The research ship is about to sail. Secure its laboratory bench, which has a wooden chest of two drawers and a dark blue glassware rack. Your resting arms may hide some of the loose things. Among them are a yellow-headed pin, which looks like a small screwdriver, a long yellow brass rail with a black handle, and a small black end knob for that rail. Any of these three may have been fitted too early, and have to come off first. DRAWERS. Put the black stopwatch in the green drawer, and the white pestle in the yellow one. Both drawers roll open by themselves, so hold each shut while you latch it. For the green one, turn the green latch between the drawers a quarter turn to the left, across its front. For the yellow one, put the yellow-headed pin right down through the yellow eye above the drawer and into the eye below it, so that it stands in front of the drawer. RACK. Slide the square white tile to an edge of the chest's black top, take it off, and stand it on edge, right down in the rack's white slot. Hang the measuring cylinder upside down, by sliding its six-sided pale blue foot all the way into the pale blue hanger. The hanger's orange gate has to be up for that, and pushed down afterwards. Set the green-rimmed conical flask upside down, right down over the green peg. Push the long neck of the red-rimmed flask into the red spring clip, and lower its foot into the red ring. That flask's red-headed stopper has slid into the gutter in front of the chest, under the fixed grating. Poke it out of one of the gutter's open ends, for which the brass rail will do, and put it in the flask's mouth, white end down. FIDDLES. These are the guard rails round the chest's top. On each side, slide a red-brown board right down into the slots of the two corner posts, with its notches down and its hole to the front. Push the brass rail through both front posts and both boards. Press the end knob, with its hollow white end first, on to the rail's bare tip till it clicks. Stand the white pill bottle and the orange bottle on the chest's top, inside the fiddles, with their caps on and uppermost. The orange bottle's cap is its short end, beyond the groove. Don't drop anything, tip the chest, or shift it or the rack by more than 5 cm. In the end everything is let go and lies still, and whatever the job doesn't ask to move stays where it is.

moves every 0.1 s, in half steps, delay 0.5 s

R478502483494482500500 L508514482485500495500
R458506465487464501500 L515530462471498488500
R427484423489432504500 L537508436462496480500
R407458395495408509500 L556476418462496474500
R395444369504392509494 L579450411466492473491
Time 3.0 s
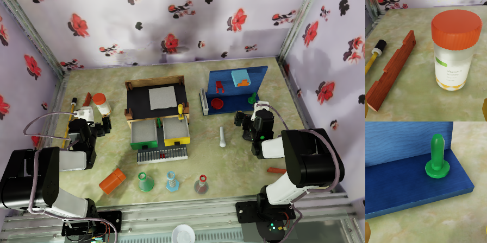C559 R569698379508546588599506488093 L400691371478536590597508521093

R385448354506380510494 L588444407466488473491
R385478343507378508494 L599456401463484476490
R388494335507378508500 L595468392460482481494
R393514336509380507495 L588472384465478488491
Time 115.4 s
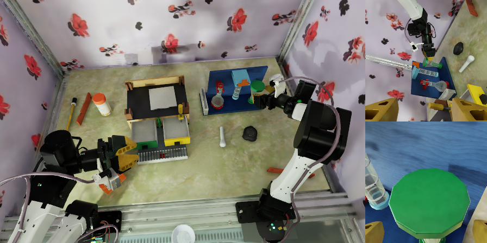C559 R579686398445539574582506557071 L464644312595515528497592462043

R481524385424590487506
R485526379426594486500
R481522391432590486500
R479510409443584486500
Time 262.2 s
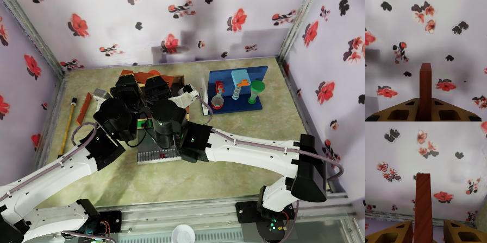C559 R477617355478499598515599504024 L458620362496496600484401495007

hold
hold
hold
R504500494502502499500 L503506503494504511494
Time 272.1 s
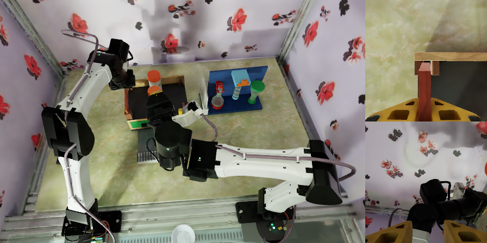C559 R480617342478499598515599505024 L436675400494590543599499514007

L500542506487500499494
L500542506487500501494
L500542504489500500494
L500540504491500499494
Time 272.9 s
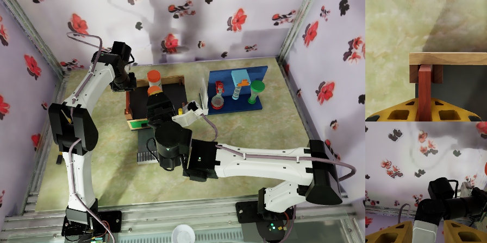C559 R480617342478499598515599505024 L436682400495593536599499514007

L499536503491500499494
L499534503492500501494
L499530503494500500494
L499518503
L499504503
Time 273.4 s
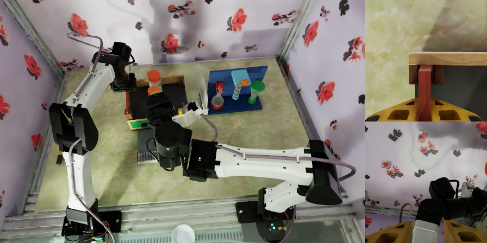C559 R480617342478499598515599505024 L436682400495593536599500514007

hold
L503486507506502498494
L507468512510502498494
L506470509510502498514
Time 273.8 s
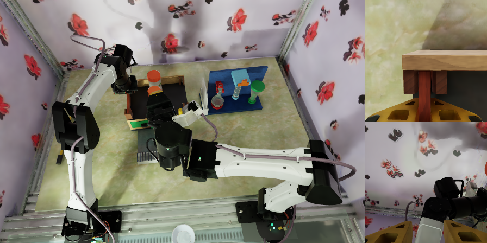C559 R480617342478499598515599505024 L436686400495594533599500514007

L505472507508502499514
L504464494504502499512
L503456481500502500500
L504430466496502501500
L506404455496502501500
L498390456499508498500
L484392455499512498500
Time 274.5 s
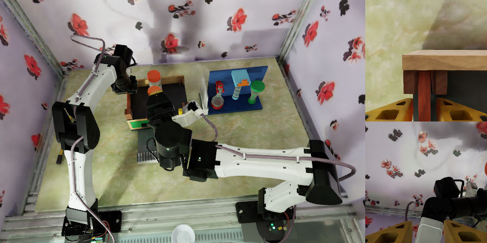C559 R480617342478499598515599505024 L436686400495594533599500514019

L447426452495520498500
L410450456495526498500
L371484450489530500506
L355510443484532502506
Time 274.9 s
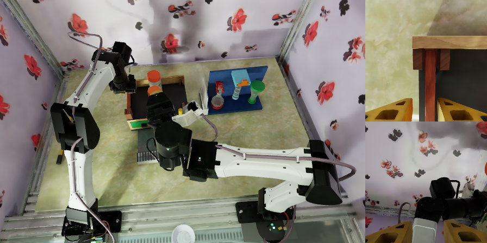C559 R480617342478499598515599505024 L435680397495596529599501514020

L359524441479536502505
L364526444478538500500
L368528449480536499500
L368544453478532500500
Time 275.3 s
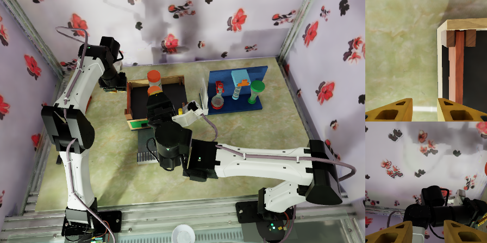C559 R480617342478499598515599505024 L426676392497597524600501510021

L393568467478526500500
L417582479482520498500
L461564489490516497500
L491544493496512500500
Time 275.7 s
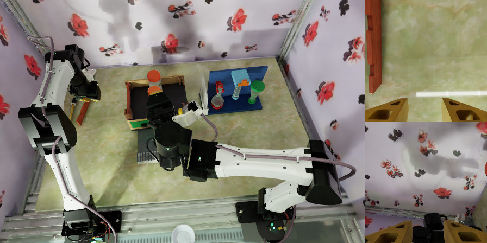C559 R480617342478499598515599505024 L395682384498599512600502501027

L508524499500512500500
L508512503501510502500
L507500508503508501500
L507498506503508501500
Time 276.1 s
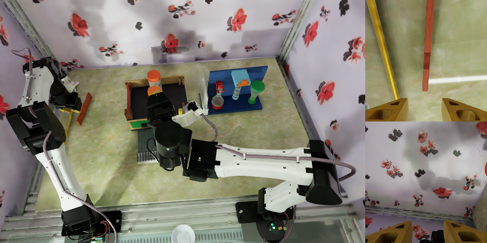C559 R480617342478499598515599505024 L378693378500600501600500498027

L507498506503508501500
L507498506503508501500
L508498503503508501500
L507498502
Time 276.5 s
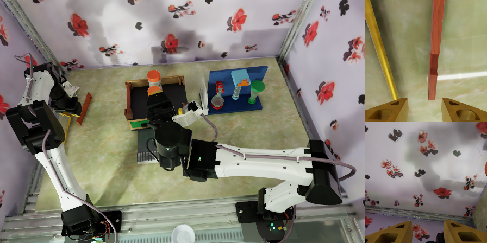C559 R480617342478499598515599505024 L377698377500600499600500496027

L506498500
L503492501
L500492500
L500492500
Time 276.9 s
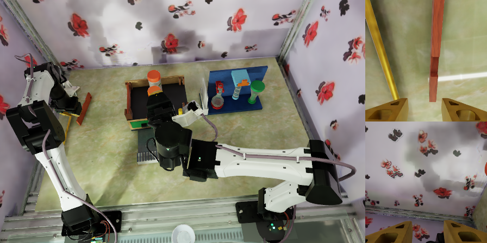C559 R480617342478499598515599505024 L377698378500600500600500494027

L500492500
L498490501
L498490501
L498490501
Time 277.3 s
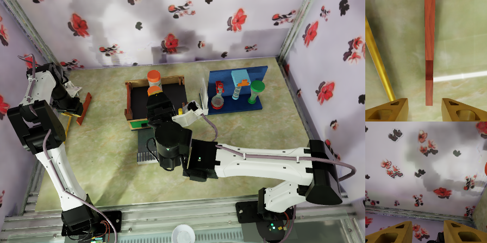C559 R480617342478499598515599505024 L378699378500600500600500492027

L498490501
L498492501
L500492500
L498492501
L500492500
L500496500
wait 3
L501508504
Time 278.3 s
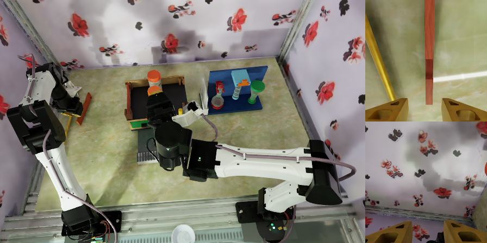C559 R480617342478499598515599505024 L378698378500600500600500492027

L502514510503500501500
L504530511
L506542510
L506542509
L504538509
L501536508
L501538504
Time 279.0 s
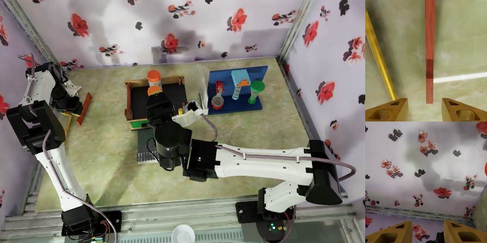C559 R480617342478499598515599505024 L378698378500600501600500492027

L501534504
L501528504
L503528501497500499500
L505530496
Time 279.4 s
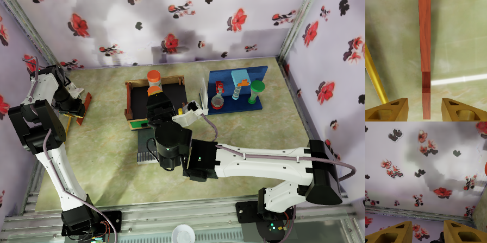C559 R480617342478499598515599505024 L379702379500600502600501491027

L505528496
L504526494
L504520499
L503516501
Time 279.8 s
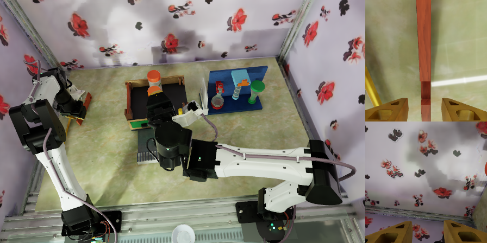C559 R480617342478499598515599505024 L379705378499600502600501491027

L503516501
L503516501
L504516499
L504514499
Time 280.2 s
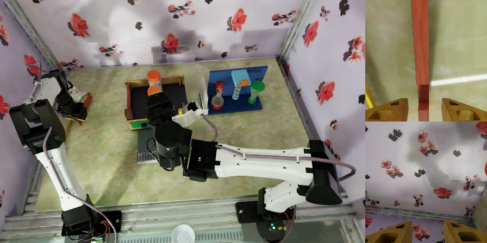C559 R480617342478499598515599505024 L379707378500600501600500491027

L503514497
L502510499
L499510498
L499510498
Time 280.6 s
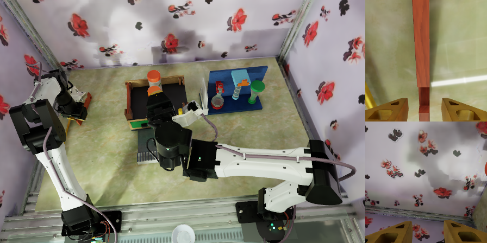C559 R480617342478499598515599505024 L379707378499600502600501491027

L501510497
L501510497
L501510497
L501508497
L501508497
L499504498
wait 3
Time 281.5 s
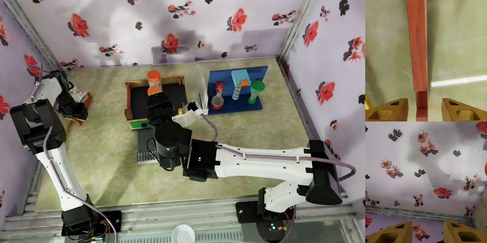C559 R480617342478499598515599505024 L380708378500600501600501491027

L500500500498498501472
L500500500498498501472
L500498500498500501490
L500498500498500501494
L500498500498500501494
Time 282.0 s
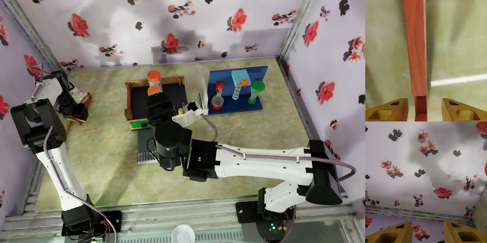C559 R480617342478499598515599505024 L380709378500600501600500491027

L500498500498500501494
hold
hold
hold
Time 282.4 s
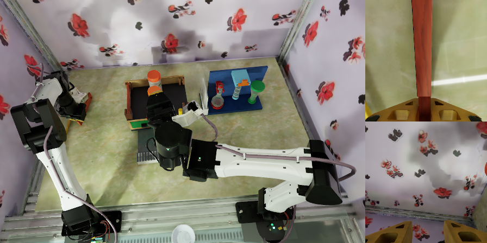C559 R480617342478499598515599505024 L380709378500600501600500492007

hold
hold
R490502497500486500500 L503488490497502499494
R481504497498474501500 L507476484492502497494
R480510493496452501500 L508444488499506496494
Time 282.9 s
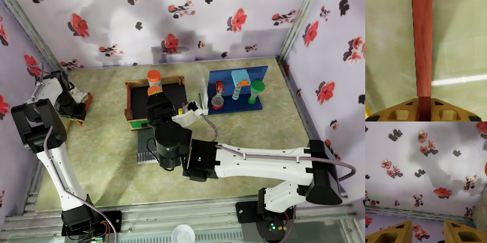C559 R480617342478499598515599505024 L380709378500600500600500492007

R486514491494436500500 L509414496505508496494
R500510489491428504506 L527384498528522495494
R502500482488424509506 L548358496547538494494
R498504473486420508506 L584334478567556491494
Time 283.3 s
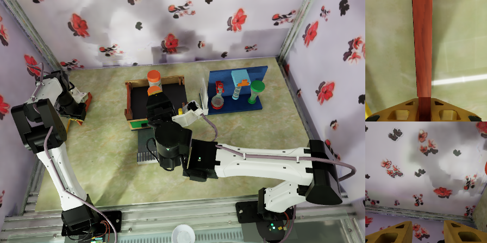C559 R479617342475499597515599505024 L380708377500600499600500492007

R493512466483418507500 L606318475586568488494
R493514460479412506505 L622322476596578488494
R496512452478406509500 L629332477599584489494
R503506447474400510505 L632342485602588492494
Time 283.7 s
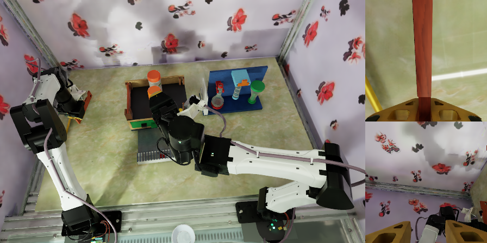C559 R479620343454502589514599505028 L382702376502600499599498489007

R508500439471394514500 L636344485606590495494
R515496445469396514500 L637346487610590500494
R520490451470398516500 L637344489612590501494
R504490471474416515500 L636344492617588503494
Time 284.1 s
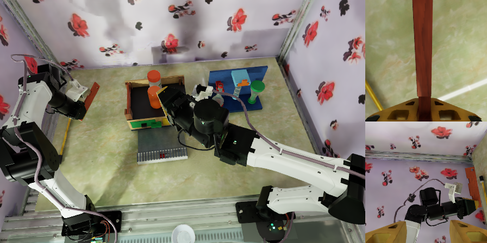C559 R480622344427507568510599500034 L397679366511596526592500461007

R490486487479434512500 L636346492620586505494
R479478485492458512500 L632354491621584506494
R476468488503476512500 L629354490621580508494
R486462486509488512500 L620360489620574509494
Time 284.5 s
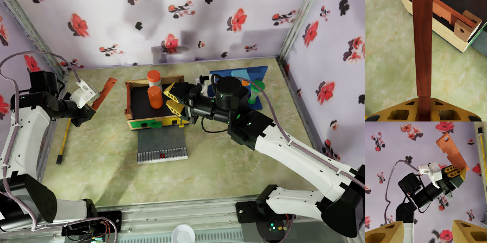C559 R485625345405512529508599485038 L420658359534575557567523430007

R491458488511492511500 L616366484619570507494
R496460489513492510500 L607374484616564506494
R496462489513492510500 L600382480614560505494
R496464489511492511500 L587404487602552503494
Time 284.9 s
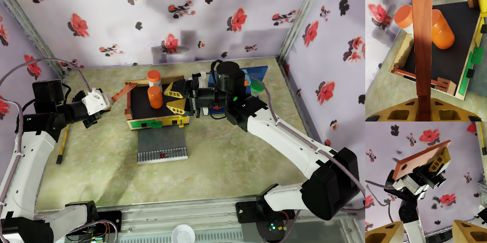C559 R483630347401513506511596473038 L440645357558548566538556426007

R496464489510494509500 L576430492587544502494
R496470491510494509500 L554454494565532500494
R497478493507496506500 L535464491547522499494
R500488496 L516464485538516498494
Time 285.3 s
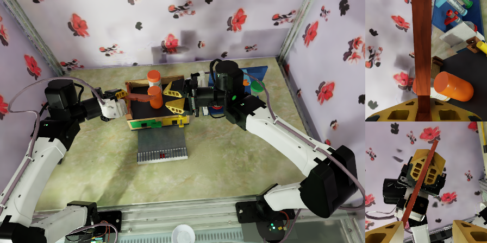C559 R483629347401512506510596473038 L455635357575526560518580443007

R501496497 L508464482532512498494
L503466480529510497494
L501466480526508496494
L501468480525506497494
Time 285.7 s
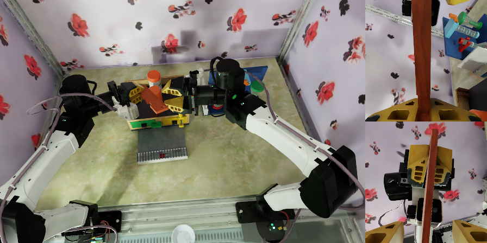C559 R482625346400509504508597477038 L467632359586512550508593464007

L501470480523506498494
L500472483521506498494
L498468484518504497494
L497470488516502498494
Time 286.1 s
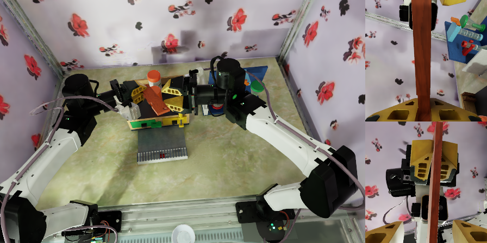C559 R482624346400508503507597478038 L469631359587510548507594468007

L496476491512500497494
L497488497
hold
L499506503
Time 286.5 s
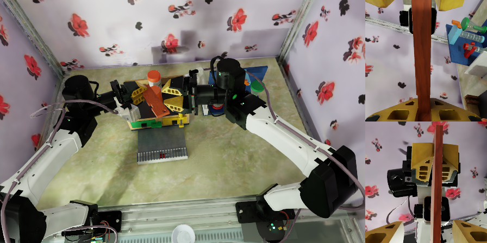C559 R482624346400508503507597478038 L469631358589508546507596471007

L499506503
L499504503
L500504504
L499504503
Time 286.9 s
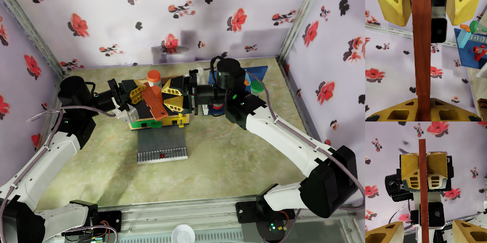C559 R482624346400508503507597478038 L469626356589503545508597479007

L499504503
L499504503
L501504502
L499504503
L499504503
L499504503
hold
L499504503
R496500501502502499500 L499504503
R493498503502504499500
R482498503503506501500
R474496504504506500500
R468498506504506500500
R466496511504506500500
R466500518503506501500
R466508522500506500500
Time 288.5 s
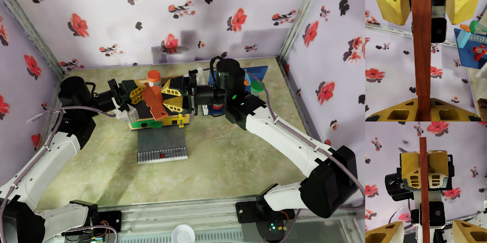C559 R482624345400508503507597478038 L469627356589503545507597479007

R469516525500506500500
R471514524500506500500
R473510524501506502500
R470506522
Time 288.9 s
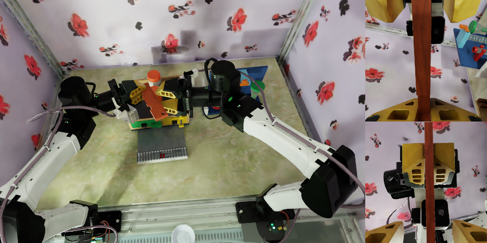C559 R478623342400507502507598479038 L469627356589503545507597478007

R472506522
R474506521502504499500
R480506521
R485508521
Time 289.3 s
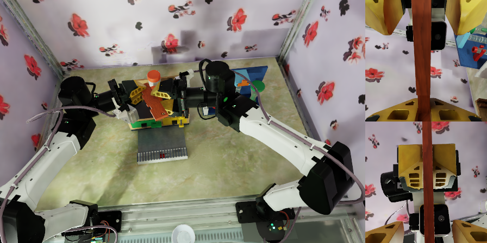C559 R474624342400508503507597479038 L469627356589503545507597478007

R486514520
R486518520
R486518520
R489514517
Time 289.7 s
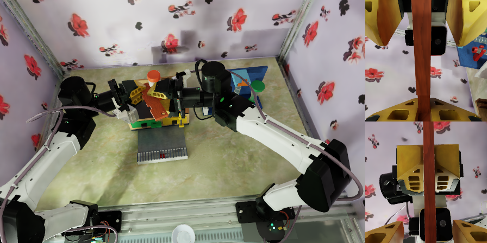C559 R472623342400508503507598479038 L469627356589503545508597478007

R494504511
R497494503
R500492500
R500496500
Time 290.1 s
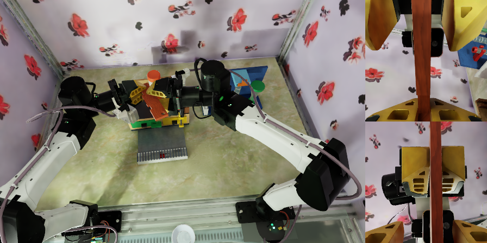C559 R472623343400508503507597479038 L469627356589503545508597478007

hold
hold
hold
R500502500498500501462
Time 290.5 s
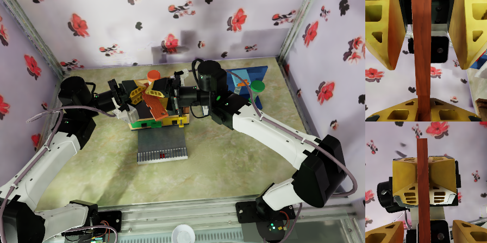C559 R471625345401509505508597478038 L469627356589503545508597478007

R500502500498500501462
R500502500498500501484
R500500500500500500494
R500502500500500500494
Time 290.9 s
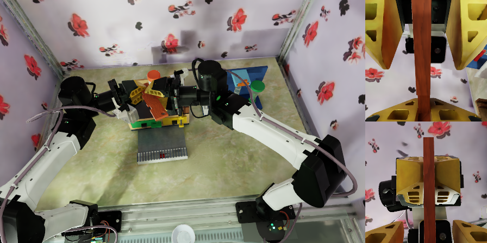C559 R471625345400508505507598479038 L469627356589503545508597478007

R502500499500500500494
hold
hold
hold
